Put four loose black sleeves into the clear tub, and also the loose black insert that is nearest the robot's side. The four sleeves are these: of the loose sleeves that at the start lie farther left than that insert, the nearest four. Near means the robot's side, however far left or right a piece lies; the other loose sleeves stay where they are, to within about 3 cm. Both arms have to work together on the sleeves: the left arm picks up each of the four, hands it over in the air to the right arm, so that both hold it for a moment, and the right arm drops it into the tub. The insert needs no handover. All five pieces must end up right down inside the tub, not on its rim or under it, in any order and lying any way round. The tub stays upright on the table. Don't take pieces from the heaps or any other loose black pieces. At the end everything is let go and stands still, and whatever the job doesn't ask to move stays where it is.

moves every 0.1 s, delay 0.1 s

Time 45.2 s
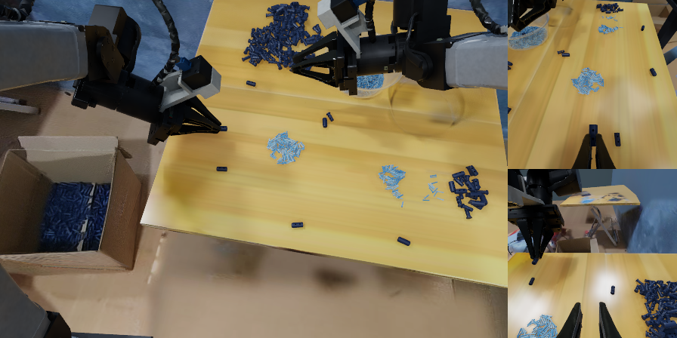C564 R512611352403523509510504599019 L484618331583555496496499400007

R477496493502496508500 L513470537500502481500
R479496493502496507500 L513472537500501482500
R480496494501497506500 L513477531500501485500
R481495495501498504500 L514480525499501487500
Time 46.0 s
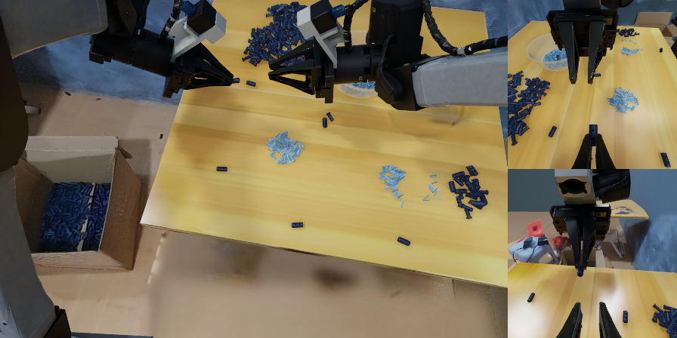C564 R503612350401515504504502600019 L488613348588546497497499400007

R491496501 L513489507499502491500
R490496501 L514489508500502491500
R489497501 L514489508501501491500
R490496501 L512488508501501491500
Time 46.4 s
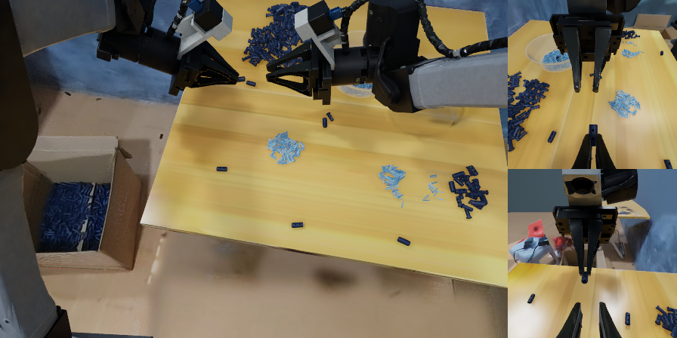C564 R503613349401515504504503600019 L491614348589546495497497400007

R491495502 L510489508502501491500
R493494503 L510490506502502491500
R493494503 L509490506502502491500
R493494503 L508490504501502491500
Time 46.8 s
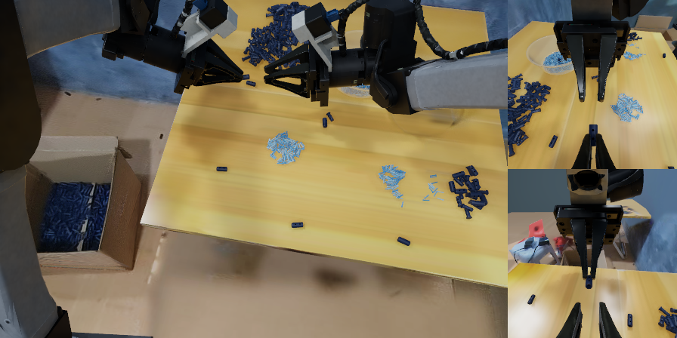C564 R502613349401515504504503600019 L492614349589546496497497400007

R493494503 L506490504501502492500
R493494503 L506490504501502492500
R493494503 L505490504501502492500
R493494503 L505490504501502492500
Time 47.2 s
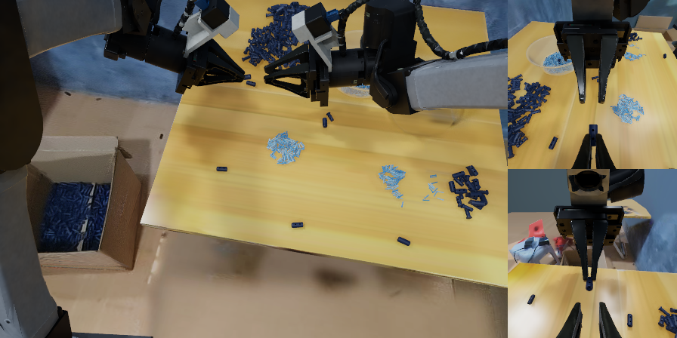C564 R502613349401515504504503600019 L492614349589546496497497400007

R494494503 L505490504501502492500
R496494503 L505490504502502492500
R498495503 L505490504502502492500
R500496502 L505490503502502492500
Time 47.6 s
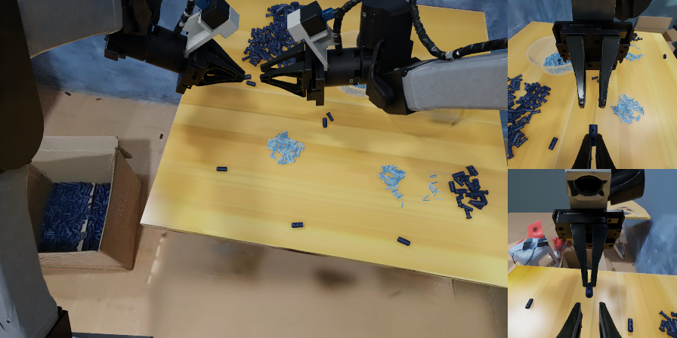C564 R501613350401515505505503600019 L493614349589545496497497400007

R500497502 L505489503502502492500
R500497502 L505489503501502492500
R500497502 L504490502501502493500
R500497502 L504490502501502493500
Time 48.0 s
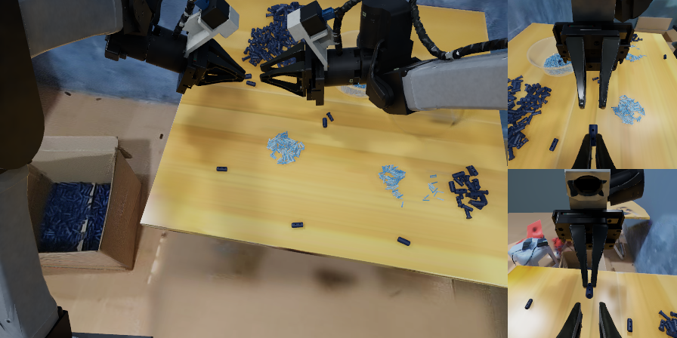C564 R501613350401515505505503600019 L493614349589545496497497400007

R500497502 L504490502501502493500
R500497501 L504489502501502493500
R500498501 L504489502501502493500
L504489502501502493500
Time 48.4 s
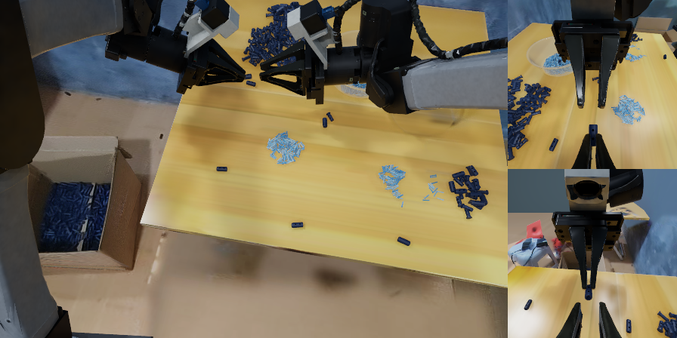C564 R500612350401515505505502600019 L493614350589545496497497400007

L504490502501502493500
L504490502501502493500
L504491501501502494500
L503492501501501495500
L503492501501501495500
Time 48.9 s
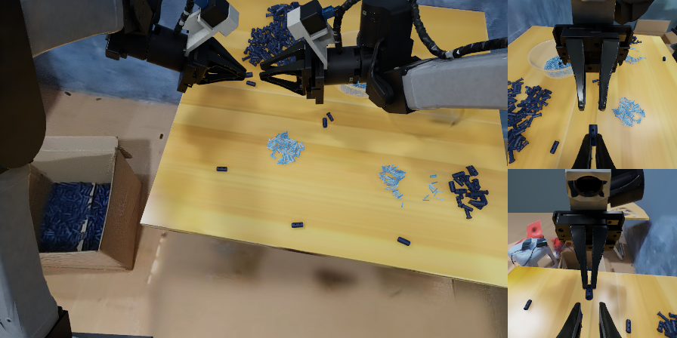C564 R500612350401515505505502600019 L493613350590543496497497400007

L503492501501501495500
R498500500 L503492501501501495500
R496500500 L503492501501501495500
R493501500 L503492501501502495500
R491502500 L503492501501502495500
R490504499 L503493501501502495500
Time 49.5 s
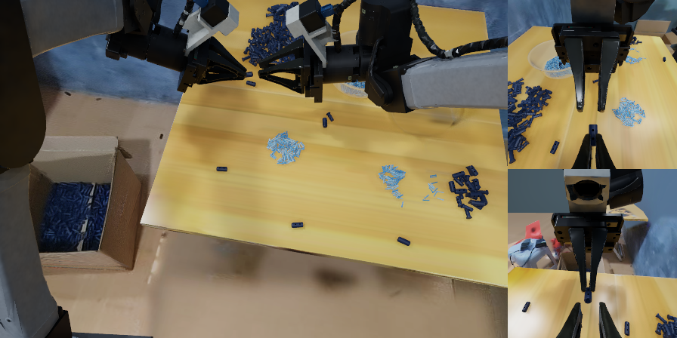C564 R499612350401514505505502600019 L493613350590543496497497400007

R491504499 L502493500501501495500
R494503500 L502494500501501495500
R495502500 L502494500501501495500
R497502500 L502494499501502495500
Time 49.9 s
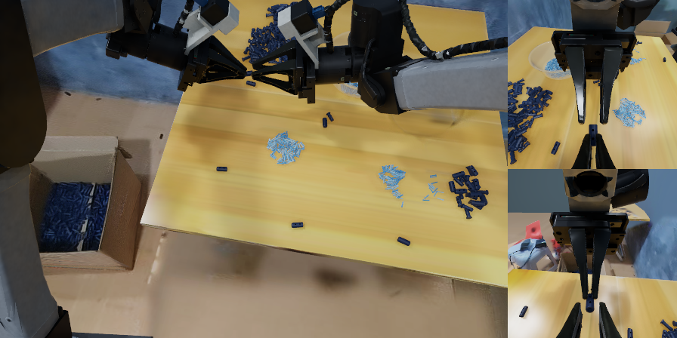C564 R497612351401515505505502600019 L493613350590543496497497400007

R498502499 L502494499501502495500
R498503499 L502494499501501495500
R499502499 L502494499501501496500
R499502499 L502494499501501496500
R499502499 L502494499501501496500
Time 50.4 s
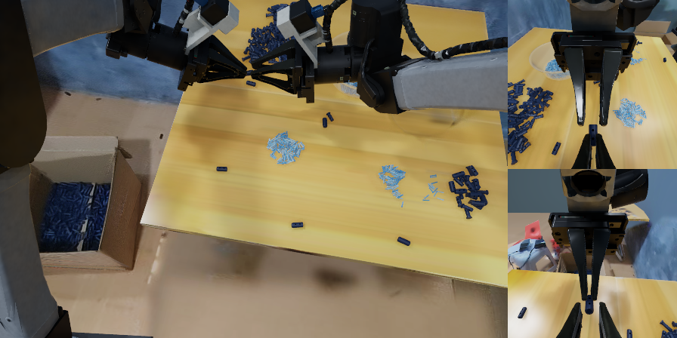C564 R497612351401515505506502600019 L493613350590543496497498400007

R499502499 L502494499501501496500
R498502499 L502494499501501496500
R499502499 L502494499501501496500
R499502499 L502494499500501496500
L502495499500501496500
L501496498500501497500
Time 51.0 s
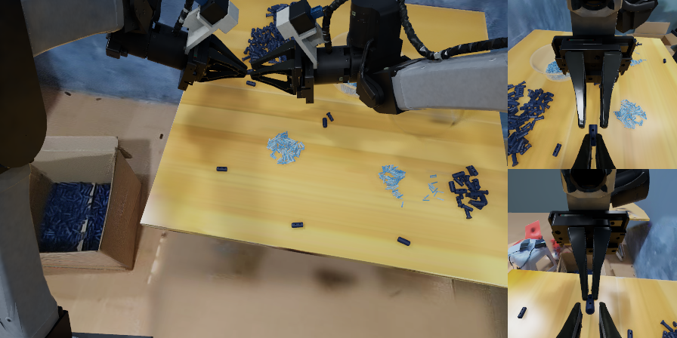C564 R497612351401515505506502600019 L494612350591541496496498400007

L501497499
L501498499
L501498499
L500498499
L500498499
L500498499
L500498499
L500498499
hold
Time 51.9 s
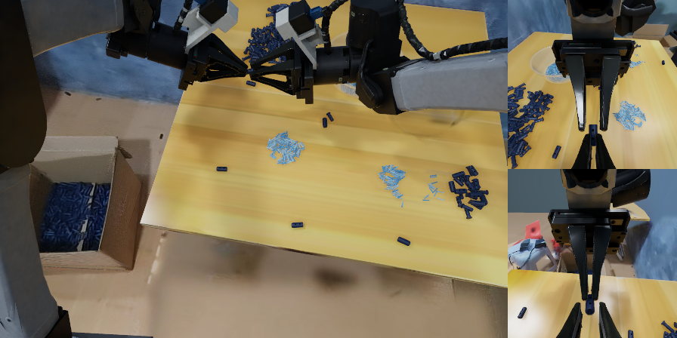C564 R497613350401515505505502600019 L494611350592540495496498400007

hold
hold
hold
hold
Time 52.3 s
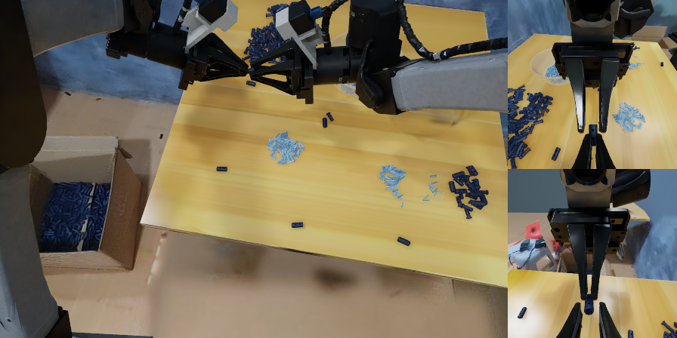C564 R497613350401515505505502600019 L494611350592539495496498400007

hold
R500500500500500500495
R500500500500500500495
R500500500500500500492
R500500500500500500493
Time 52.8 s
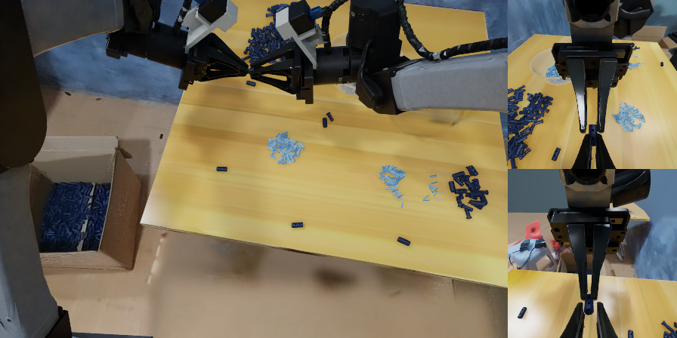C564 R496613350401515505505502600009 L494611350592539495495498400007

R500500500500500500495
R500500500500500500495
R500500500500500500495
R500500500500500500495
